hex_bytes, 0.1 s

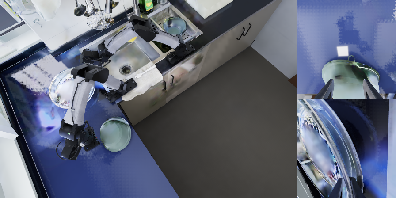R -424 957 526, -56 79 -26, 73 62 29, 15. L -337 909 140, 1 100 0, -50 0 87, 49. Camera 1006, -6 93 37, 100 6 0

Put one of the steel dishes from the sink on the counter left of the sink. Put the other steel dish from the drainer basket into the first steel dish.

8027F87F9800800800BFD800800800800800800771
